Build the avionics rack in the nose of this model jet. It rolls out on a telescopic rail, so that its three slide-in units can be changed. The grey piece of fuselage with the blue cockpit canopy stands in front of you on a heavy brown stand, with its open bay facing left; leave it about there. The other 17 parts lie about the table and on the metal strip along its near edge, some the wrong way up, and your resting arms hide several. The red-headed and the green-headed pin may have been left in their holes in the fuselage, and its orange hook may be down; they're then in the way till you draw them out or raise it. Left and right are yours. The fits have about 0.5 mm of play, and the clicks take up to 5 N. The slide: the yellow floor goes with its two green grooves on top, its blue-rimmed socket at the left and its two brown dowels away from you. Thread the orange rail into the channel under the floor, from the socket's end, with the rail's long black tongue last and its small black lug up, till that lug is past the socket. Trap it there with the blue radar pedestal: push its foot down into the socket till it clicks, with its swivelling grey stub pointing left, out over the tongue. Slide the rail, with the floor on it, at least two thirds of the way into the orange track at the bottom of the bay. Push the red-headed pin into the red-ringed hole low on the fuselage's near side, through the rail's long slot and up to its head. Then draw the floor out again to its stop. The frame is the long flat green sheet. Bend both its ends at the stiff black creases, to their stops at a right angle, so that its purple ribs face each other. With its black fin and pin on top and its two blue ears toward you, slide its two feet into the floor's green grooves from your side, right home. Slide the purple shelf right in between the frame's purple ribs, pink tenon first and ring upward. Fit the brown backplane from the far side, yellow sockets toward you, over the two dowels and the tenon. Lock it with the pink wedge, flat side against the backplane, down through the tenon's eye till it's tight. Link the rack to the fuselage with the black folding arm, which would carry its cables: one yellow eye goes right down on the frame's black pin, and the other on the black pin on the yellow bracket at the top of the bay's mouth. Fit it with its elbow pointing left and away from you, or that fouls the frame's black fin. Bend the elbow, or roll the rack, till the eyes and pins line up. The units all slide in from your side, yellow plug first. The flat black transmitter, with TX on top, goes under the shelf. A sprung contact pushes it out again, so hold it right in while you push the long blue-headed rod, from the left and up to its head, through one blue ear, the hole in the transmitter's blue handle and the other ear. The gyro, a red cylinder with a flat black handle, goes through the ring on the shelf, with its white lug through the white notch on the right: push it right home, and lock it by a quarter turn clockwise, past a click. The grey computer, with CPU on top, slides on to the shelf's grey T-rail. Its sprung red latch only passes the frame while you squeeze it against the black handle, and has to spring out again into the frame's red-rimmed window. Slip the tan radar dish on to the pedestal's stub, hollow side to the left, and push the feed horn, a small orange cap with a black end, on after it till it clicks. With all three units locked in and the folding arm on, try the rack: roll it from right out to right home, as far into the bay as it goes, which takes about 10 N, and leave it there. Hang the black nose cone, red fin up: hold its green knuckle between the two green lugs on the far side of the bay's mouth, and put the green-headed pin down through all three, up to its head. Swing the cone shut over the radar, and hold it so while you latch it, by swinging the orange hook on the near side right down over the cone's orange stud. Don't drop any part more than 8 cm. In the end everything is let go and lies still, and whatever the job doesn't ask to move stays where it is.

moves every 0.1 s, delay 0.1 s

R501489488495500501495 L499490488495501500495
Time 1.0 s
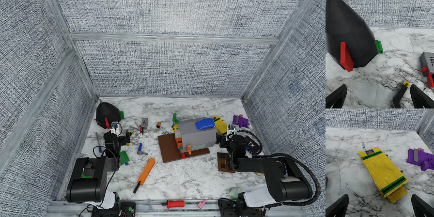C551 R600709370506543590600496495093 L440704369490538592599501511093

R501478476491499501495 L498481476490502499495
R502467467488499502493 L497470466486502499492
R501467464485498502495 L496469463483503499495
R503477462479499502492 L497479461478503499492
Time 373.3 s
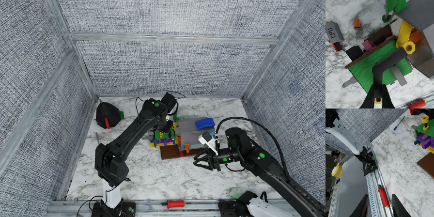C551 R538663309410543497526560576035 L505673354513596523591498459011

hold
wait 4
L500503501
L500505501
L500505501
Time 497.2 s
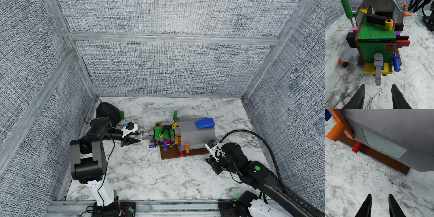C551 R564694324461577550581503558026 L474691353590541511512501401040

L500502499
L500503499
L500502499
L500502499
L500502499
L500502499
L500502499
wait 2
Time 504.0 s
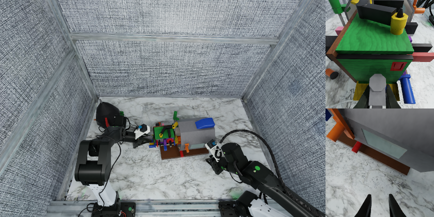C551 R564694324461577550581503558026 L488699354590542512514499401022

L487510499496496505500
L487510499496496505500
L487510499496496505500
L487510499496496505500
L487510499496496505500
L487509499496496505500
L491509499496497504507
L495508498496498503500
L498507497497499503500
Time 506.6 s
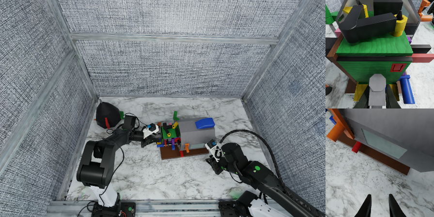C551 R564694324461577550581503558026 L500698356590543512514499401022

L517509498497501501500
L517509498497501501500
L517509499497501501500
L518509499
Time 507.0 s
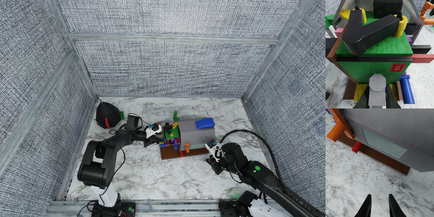C551 R564694324461577550581503558026 L503698356589543513514499401022

L519510499
L520510499497501501500
L520510499497502500500
L520510499497502500500
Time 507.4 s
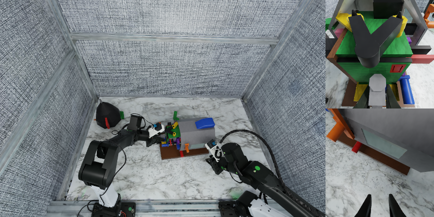C551 R564694324461577550581503558026 L507698356589544513515500401022

L521511499497502500500
L523511499497502500500
L524511499497502500500
L523512499497502501500
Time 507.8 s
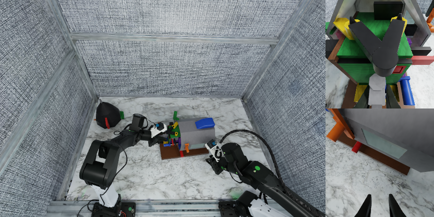C551 R564694324461577550581503558026 L509697357589543514515500401022

L523512499497502501500
L523513499496502501500
L523513499496502501500
L524513499496502501500
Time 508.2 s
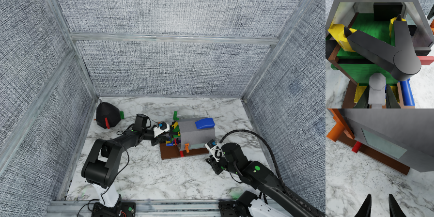C551 R564694324461577550581503558026 L514697358589543513515500401022

L523513499497502501500
L522513498497502501500
L522513498497502502500
L523513498497502502500
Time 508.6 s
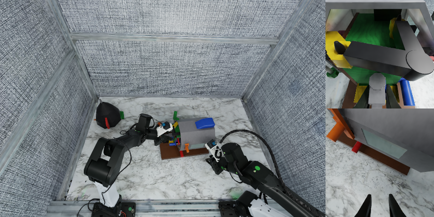C551 R564694324461577550581503558026 L517697358589543513515500401022

L523513498497502501500
L522513498497501501500
L522513498497502501500
L522512498497502501500
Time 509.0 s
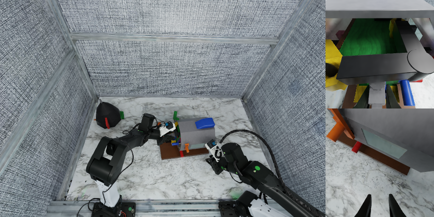C551 R564694324461577550581503558026 L521697359589543513515500401022

L522511497497502501500
L521510496498503501500
L517510496498503501500
L518509496498503500500
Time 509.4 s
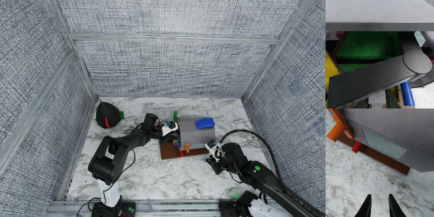C551 R564694324461577550581503558026 L524697359589543513515500401022

L519508495499503500500
L520506495500504499500
L522505494500504499500
L520505494500504499500
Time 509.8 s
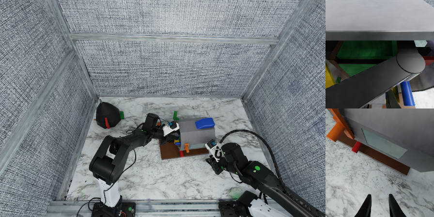C551 R564694324461577550581503558026 L525697359589543513515500401022

L518505494499504499500
L517505494499505499500
L517505494499505499500
L517505494499505499500
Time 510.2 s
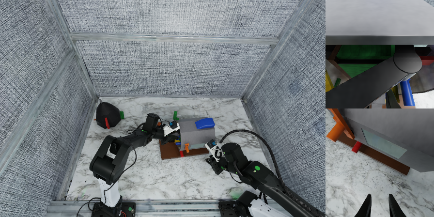C551 R564694324461577550581503558026 L525697359589543513515500401022

L517505494500505499500
L517505494500505499500
L517505494500505499500
L517505494500505499500
L517505494500505499500
L511504496500503499490
L504502498500501500490
L505502498500502500515
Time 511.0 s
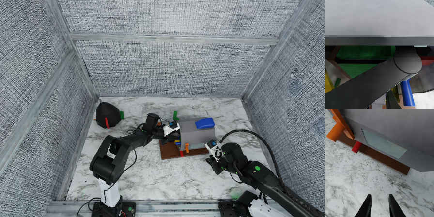C551 R564694324461577550581503558026 L525697359589543513515500401022

L505503497499502500515
L506503497499502500512
L505503498
L505503499
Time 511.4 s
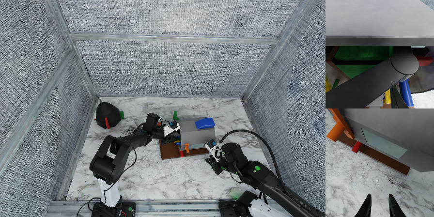C551 R564694324461577550581503558026 L526697359589543513514500401035

L505503499
L494498499
L482493498
L474490497
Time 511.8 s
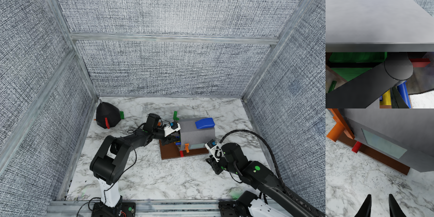C551 R564694324461577550581503558026 L526697358589543511513499401036

L471486497
L474487495
L483495493
L486499492
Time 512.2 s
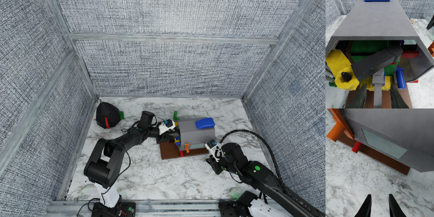C551 R564694324461577550581503558026 L518692358590543512513500401036

L486500493
L485499494
L485498495
L487498495
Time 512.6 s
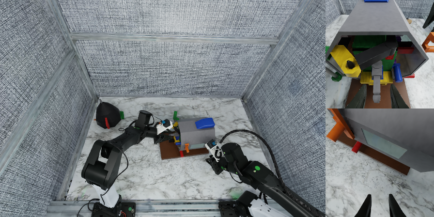C551 R564694324461577550581503558026 L516691358590543511513499401036

L487499494
L487498495
L489499495
L492500496
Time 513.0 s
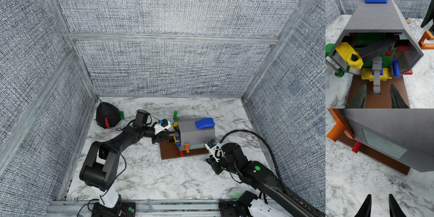C551 R564694324461577550581503558026 L513690357590543511513499401036

L495501496
L496501496
L496500497
L496501497
L496501497
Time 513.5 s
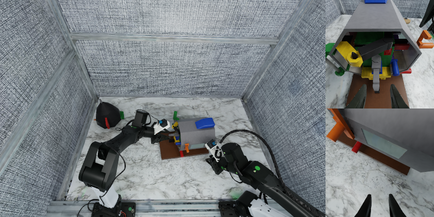C551 R564694324461577550581503558026 L513690357590543511512500401036

L497502498
L498503498
L499502499
hold
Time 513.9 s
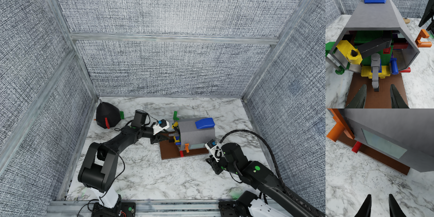C551 R564694324461577550581503558026 L512690356590543511512499401036

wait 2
L503501502501499500500
L507502503
L510503505501498499500
L512504507
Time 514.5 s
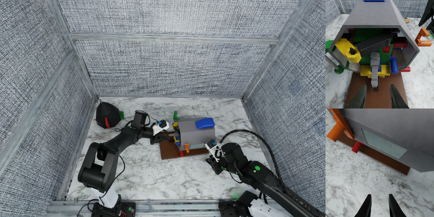C551 R564694324461577550581503558026 L512690356590543511513499401036

L514506508
L514509508
L514512509500497501500
L514515510499496502500
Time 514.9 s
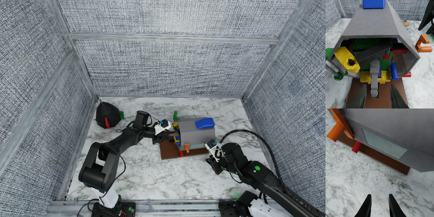C551 R564694324461577550581503558026 L515689356591540511512501401036

L514515510499496502500
L514516509499497502500
L514516509499497502500
L514516509499497502500
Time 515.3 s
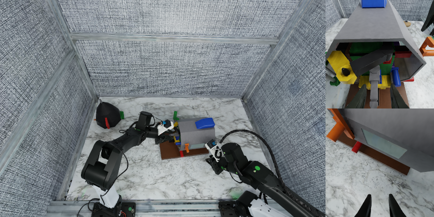C551 R564694324461577550581503558026 L519691357591540511512500401036

L511513509500497502500
L510511510500496502500
L510511510500496502500
L511511510500497502500
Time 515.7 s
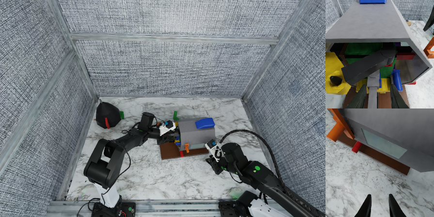C551 R564694324461577550581503558026 L521693357591541511513500401036

L511512510500497502500
L512512510500497502500
L512509511501497501500
L510507511501497501500
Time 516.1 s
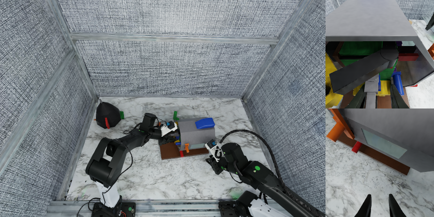C551 R564694324461577550581503558026 L523695357590541511513499401036

L508506511501497501500
L508506511502497501494
L508506511502497501494
L508506510502498501487
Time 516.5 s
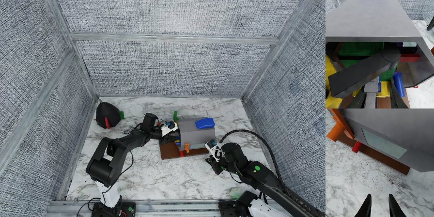C551 R564694324461577550581503558026 L523695357590541512513499401033

L508506508501498501487
L508506506501499501487
L508506504500500501489
L508506503500500501490
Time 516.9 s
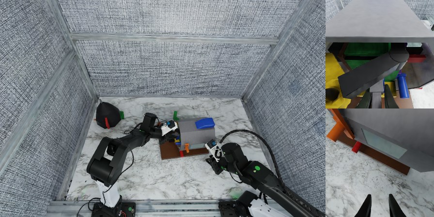C551 R564694324461577550581503558026 L523695359590541514515500401017

L508506503500500501491
L508506503501500501494
L508506503501500501494
L508506503501500501504
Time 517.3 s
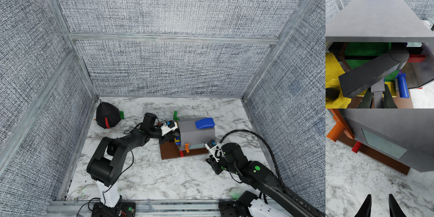C551 R564694324461577550581503558026 L523695359590541514515500401016

L508506503
L508506503
L508506503
L508506503
L508506503
L508506503
L508506503
L508506503500500501522
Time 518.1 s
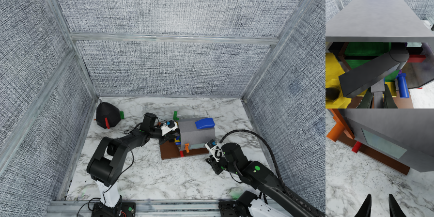C551 R564694324461577550581503558026 L523695359590541514515500401016

L508506503500500501522
L508506502500500501514
L506504503
L502500507
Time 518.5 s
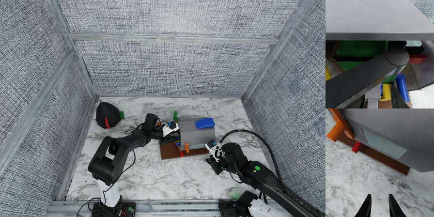C551 R564694324461577550581503558026 L525697358590542512514499401037

L500497507
L501497505
L501500501
hold
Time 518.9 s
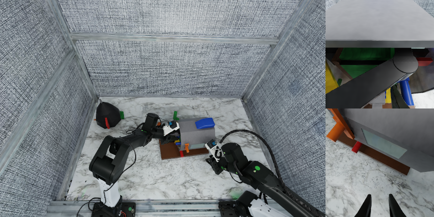C551 R564694324461577550581503558026 L525696359590542514515500401037

hold
L501502498
L501502498
L500502498
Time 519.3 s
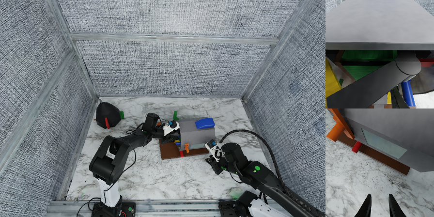C551 R564694324461577550581503558026 L526696360590542514516500401037

L500502498
L499502499
L499502499
L499502499
L499502499
L500502498
L499502499
L499502499
L499502499
L500502499
L500501499
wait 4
L499501499499501500494
L499501499499501500494
L500501499499501500487
L500500499500501500487
L500499499500501500487
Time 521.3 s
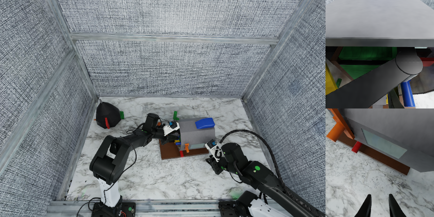C551 R564694324461577550581503558026 L526697359590542514515500401022

L500499500500501500488
L500498499500501500494
L500498499500501500494
L501498499500501500494
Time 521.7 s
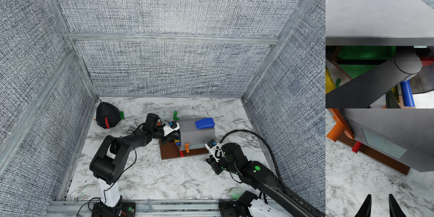C551 R564694324461577550581503558026 L526697359590542514515500401021

L501499499500500500504
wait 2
L499501499499500500500
L499505498
L499505498498500501500
L499508497
L499511496497500502500
L498511496496500502500
L498514495496500502500
L498517494495500503500
L498517494495500503500
L497520494494500503500
L497523493493500504500
L496524493493499504500
L496526492492499505500
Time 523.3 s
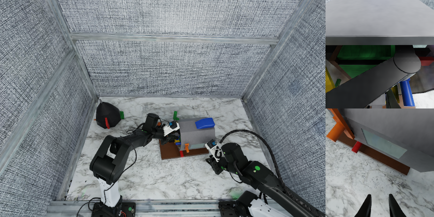C551 R564694324461577550581503558026 L525697359590542513514500401022

L496529491491499505500
L496530491491499505500
L495532490491499506500
L495535489490499507500
L495536489490499507500
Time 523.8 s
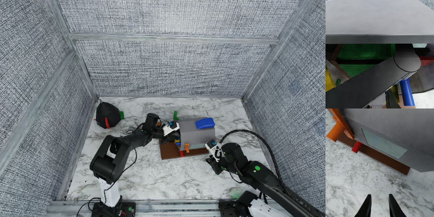C551 R564694324461577550581503558026 L525697359590542513514500401022

L495539488489499507500
L494541487488498508500
L494542487488498508500
L494542487488498509500
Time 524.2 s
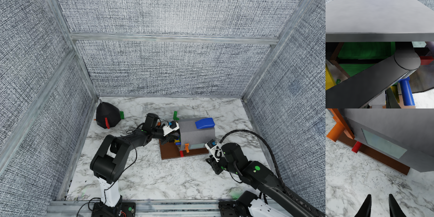C551 R564694324461577550581503558026 L525697359590541512513500401022

L495542487488498509500
L495542487488498509500
L494542487488497509500
L494542487488497509500
L494542487488497509500
L494542487488497509500
L494542487488497509500
L494542487488497509500
L494542487488497509500
L493544487488497510500
L491546486487496510500
L489547486486496511500
L487549486485495512500
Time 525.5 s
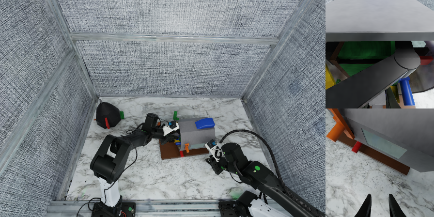C551 R564694324461577550581503558026 L525697359591540512513500401022

L486551486484495512500
L485553485483495513500
L484554485483495513500
L483556484482494514500
L483558484481494514500
L482561482480494515500
L482560482480494515500
L482560482481494515500
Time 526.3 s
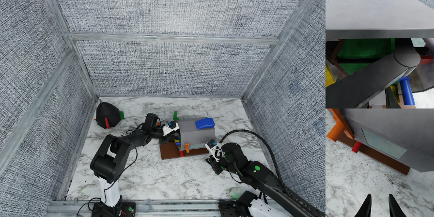C551 R564694324461577550581503558026 L525697359591540511513500401022

L483560482481494515500
L483560482480494515500
L483560482480494515500
L482560482480494515500
L482560482480494515500
L483559482481494515500
L483560481481494515500
L483559481481494515500
L482559482481494515500
L480558483481494515500
L479557485481493515500
L479555485482493514500
L478554485482493514500
L477553486483493514500
L475551488483492514500
L475551488483492514500
L476551488483492514500
L478553486483493514500
L480555485482493514500
L480555485482493514500
L482556483482494514500
L484556481482495514500
L484556480482495514500
L484557479481495515500
L483559477480495515500
L482559479480495515500
L481559481480494515500
L481559481481494515500
L482559480481494515500
L482559480480494515500
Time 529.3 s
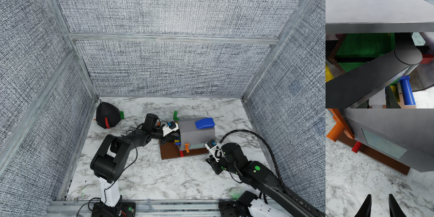C551 R564694324461577550581503558026 L525698359591540511512500401022

L482559480480494515500
L482558480480494515500
L482559480480494515500
L482558480480494515500
L482558480480494515500
L482558480480494515500
L482558480480494515500
L481561479479494516500
L481564478479494517500
L480565478479494517500
L480567477478494517500
L479567477478494517500
L480567477478494517500
L479567477478494517500
L480567477478494517500
L479567477478494517500
L480567477478494517500
L480567477478493517500
L480567477478494517500
L479567478478493518500
L479567478477493518500
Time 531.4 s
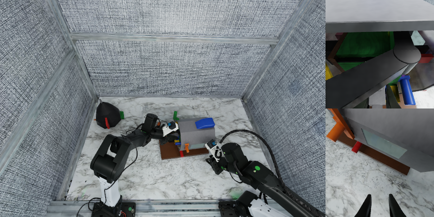C551 R564694324461577550581503558026 L525698359591540511512501401022

L479567478477493518500
L479567478477493518500
L479567478477493518500
L500500500500500500500
hold
L499503500
L499504500
L498507499498499502507
L497510498497498503500
L497513497496498504500
L497513497496498504500
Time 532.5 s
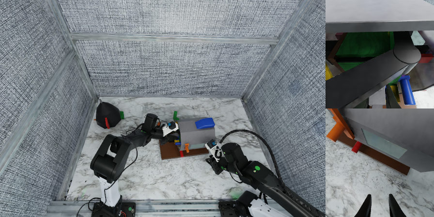C551 R564694324461577550581503558026 L525698359591540511512501401022

L496516496495498505500
L495519495494498505500
L494522494493497506500
L494521494493497506500
L494524493492497507500
L493527492491497508500
L492530492490496509500
L492530492490496509500
L492533491489496509500
L491535490489496510500
L490537489488496511500
L490538489488496511500
L490540488487495511500
L489543487486495512500
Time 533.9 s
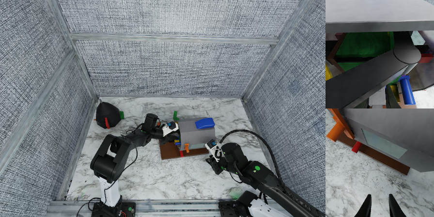C551 R564694324461577550581503558026 L525698359591540511512501401022

L488546486485495513500
L488546486485495513500
L487548485484494514500
L487551485483494514500
L486554483483494515500
L486554483482494515500
L486555482481494516500
L486556482480493518500
L486556482480492519500
L486556482479492520500
L486556482480492519500
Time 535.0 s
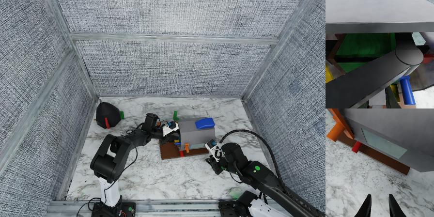C551 R564694324461577550581503558026 L525698359591541511512500401022

L485556482480492517500
L485556482480492516500
L486556482479492515500
L486555483480493514500
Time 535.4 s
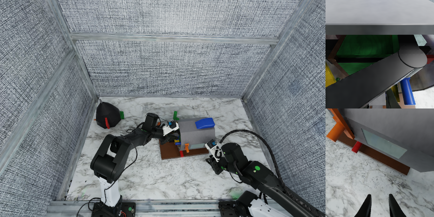C551 R564694324461577550581503558026 L525698359590542511513498401022

L486555483481495513500
L486553483482496512500
L486553483482497512500
L486552484482497511500
